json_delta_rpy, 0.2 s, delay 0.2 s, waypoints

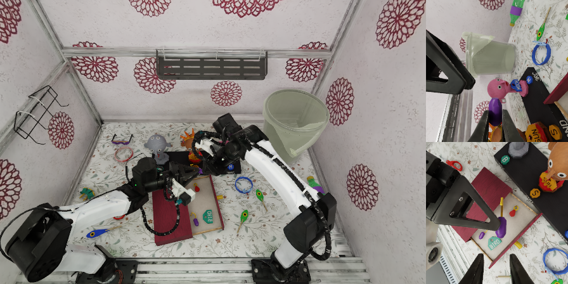R 276 -50 251, 12 51 -85, 80 -56 -22, 30. L 285 -1 211, 39 -90 -20, -17 14 -97, 14. Camera -134 -58 887, 64 -1 -77, -1 -100 1

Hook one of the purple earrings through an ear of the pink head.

{"right": {"position": {"x": 10.6, "y": 13.0, "z": -22.1}, "rotation": {"roll": -1.6, "pitch": -1.3, "yaw": -2.3}}, "left": {"rotation": {"roll": 0.1, "pitch": 0.2, "yaw": -0.2}, "grip": 0.00}}
